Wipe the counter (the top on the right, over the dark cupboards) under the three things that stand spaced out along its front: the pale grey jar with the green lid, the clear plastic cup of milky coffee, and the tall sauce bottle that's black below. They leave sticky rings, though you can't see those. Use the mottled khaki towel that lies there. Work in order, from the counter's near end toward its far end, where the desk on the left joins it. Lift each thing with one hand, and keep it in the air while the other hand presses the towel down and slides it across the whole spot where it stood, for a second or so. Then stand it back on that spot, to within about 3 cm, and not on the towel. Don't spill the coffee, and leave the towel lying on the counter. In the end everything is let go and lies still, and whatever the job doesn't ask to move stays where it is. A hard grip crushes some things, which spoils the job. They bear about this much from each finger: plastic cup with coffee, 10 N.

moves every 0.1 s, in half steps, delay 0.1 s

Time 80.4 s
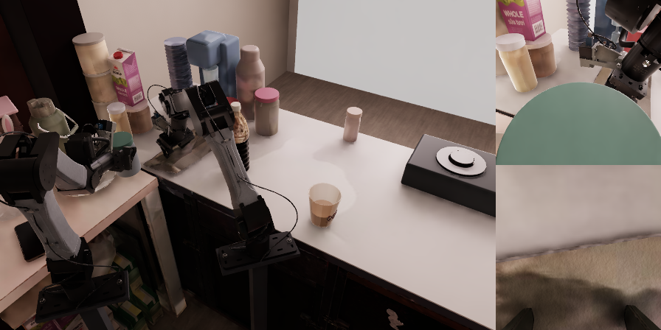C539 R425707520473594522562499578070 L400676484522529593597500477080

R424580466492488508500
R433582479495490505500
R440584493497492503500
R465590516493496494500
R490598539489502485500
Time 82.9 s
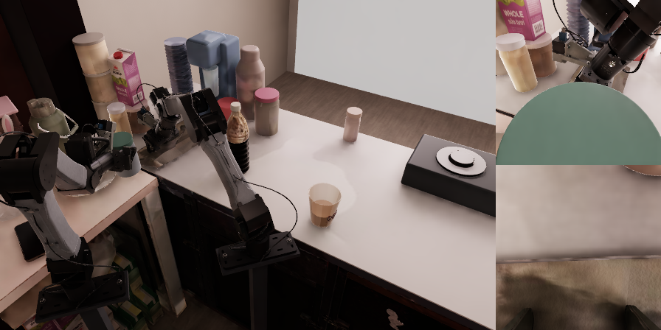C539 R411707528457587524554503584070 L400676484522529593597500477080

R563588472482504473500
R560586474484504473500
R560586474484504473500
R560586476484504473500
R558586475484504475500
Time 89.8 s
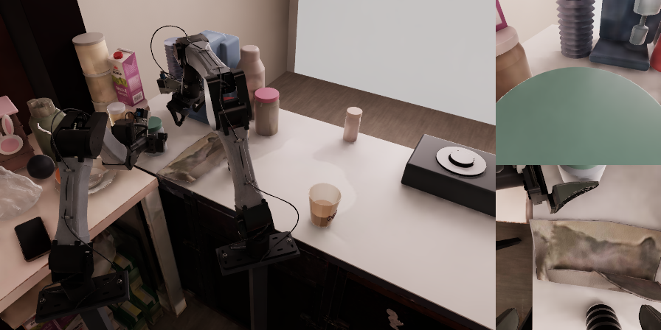C539 R446662506477597511546501589092 L412695530523529593597500476091

R500508500
R500508500
R500508500
R500508500
R500508500
R500508500
R500508500
R500508500
R500508500
R500506500
R500504500
hold
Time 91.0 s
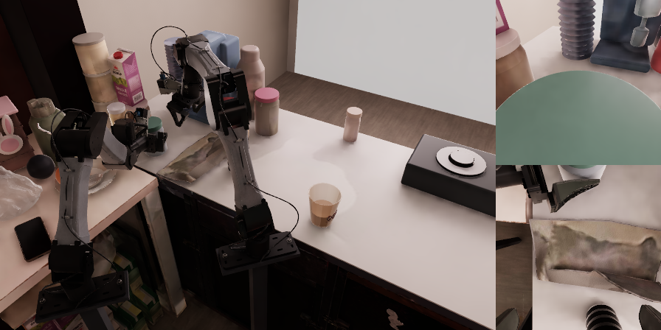C539 R446663506477597510546501589092 L412694530523529593597500476091

hold
hold
L494498490
L488496483498498500500
L482492458
L479488435
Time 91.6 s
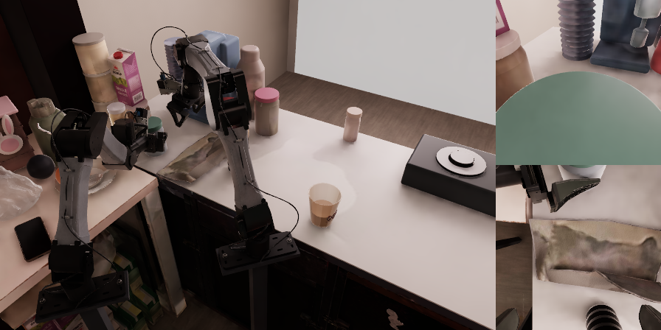C539 R446663506478597510546502589092 L412695529523529593597500476091

L474458413
L468430405506498500500
L465416401508498500500
L468418399
L471422400
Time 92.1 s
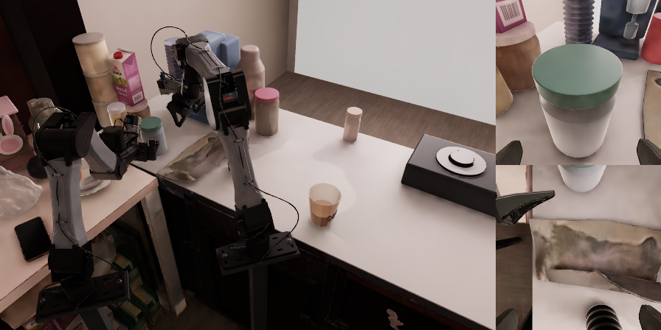C539 R446663506478597510546502589092 L408690512521531593598500478091

L473422402
L476426407
L479428410
L483436419
L484444426501506502500
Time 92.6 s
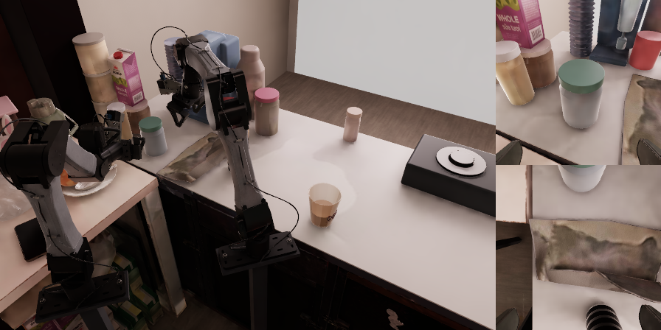C539 R446663506478597510546502589092 L403674495520529593598499479091

L490466448501506502500
L496488468
L501508480497504503500
L499516481495504503500
L499512481
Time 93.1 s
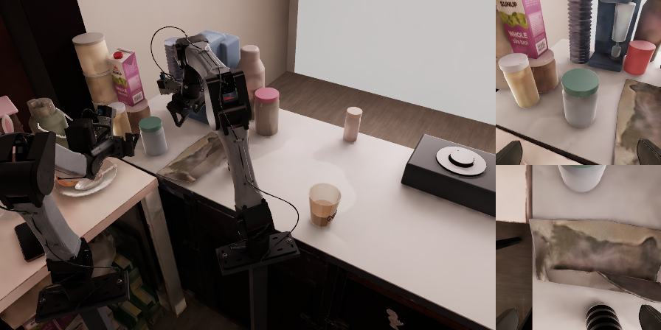C539 R446663506478597510546502589092 L401667489521527594598499478091

L499512481
L498506485
L498498491
L499498496
hold
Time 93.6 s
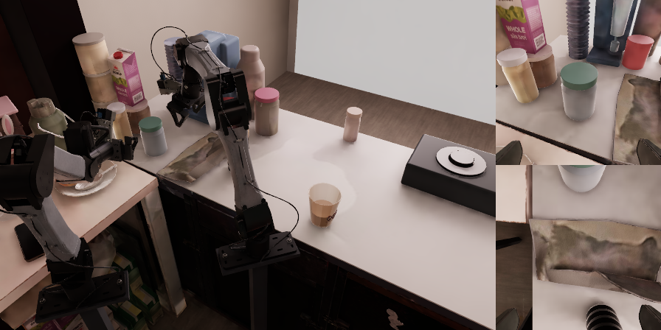C539 R446663506478597510546502589092 L401668487522529593597500477091

hold
hold
hold
hold
hold
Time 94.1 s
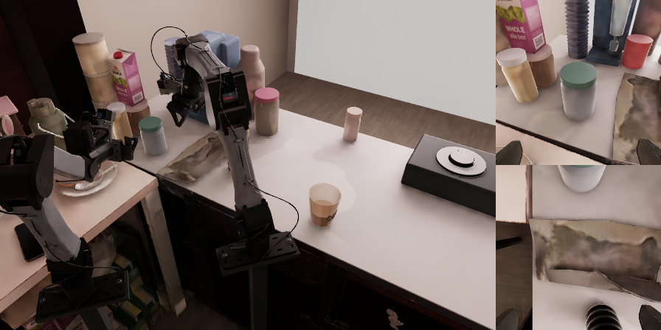C539 R446663506478597510546502589092 L401668487523529593597500476091

hold
hold
hold
hold
hold
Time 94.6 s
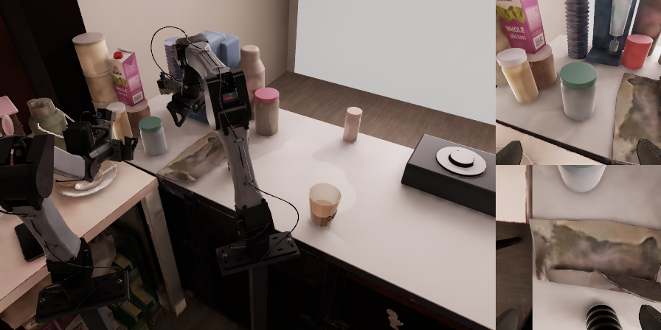C539 R446663506478597510546502589092 L401668487523529593597500476091

hold
hold
hold
hold
hold
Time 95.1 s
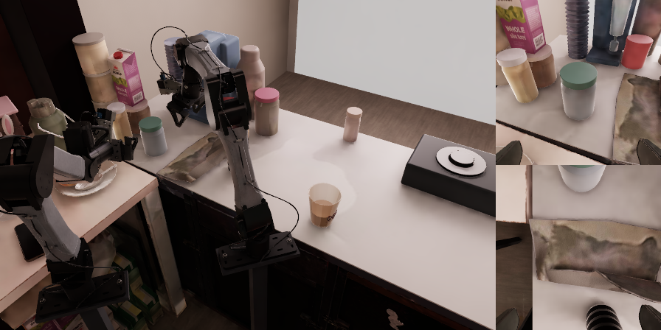C539 R446663506478597510546502589092 L401668487523529593597500476091

done
